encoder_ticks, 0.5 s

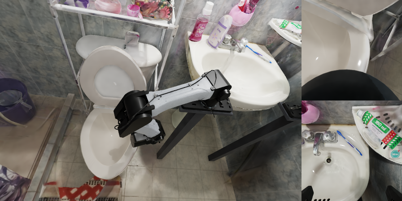R joints 15 77 99 -84 8 14, 276 -181 314, 47 -1 -88, -2 -100 0, 95. L joints 109 191 61 47 42 77, 46 448 -347, 61 30 -73, 47 -88 2, 72. Camera -314 519 449, 56 -14 -81, -1 -99 17
2221,2927,3175,1089,2136,2207,95,3285,4217,2737,2583,2528,2929,72

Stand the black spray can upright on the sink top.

2221,2927,3175,1089,2136,2207,95,3281,4214,2739,2597,2534,2916,72
